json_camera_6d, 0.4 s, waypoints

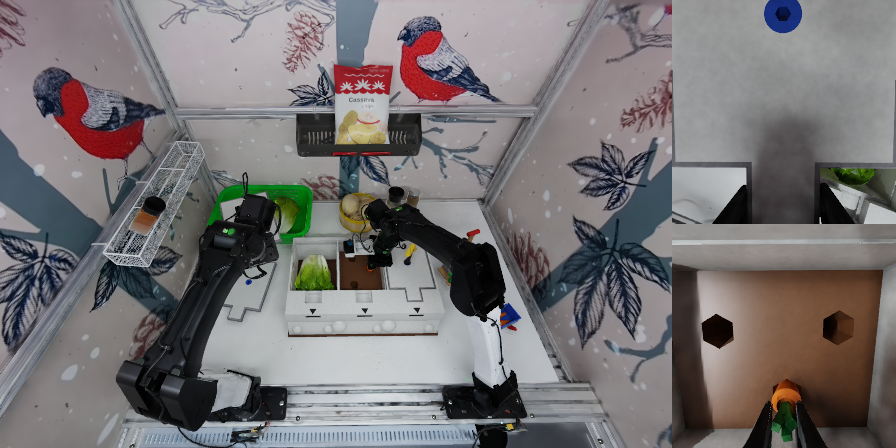R 114 132 916, -26 63 73, 0 -76 65, 16. L -204 80 732, -18 20 96, 93 -27 23, 46. Camera 878, 0 -65 -76
{"right": {"position": [0.114, 0.132, 0.916], "rotation": [-0.967, -0.167, -0.195, -0.001, -0.758, 0.652], "gripper": 0.016}, "left": {"position": [-0.204, 0.080, 0.732], "rotation": [-0.311, -0.940, 0.142, 0.934, -0.274, 0.228], "gripper": 0.046}}

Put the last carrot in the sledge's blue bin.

{"right": {"position": [0.142, 0.088, 0.819], "rotation": [-0.985, -0.059, -0.161, -0.054, -0.783, 0.619], "gripper": 0.000}, "left": {"position": [-0.204, 0.080, 0.732], "rotation": [-0.311, -0.940, 0.141, 0.934, -0.274, 0.227], "gripper": 0.000}}
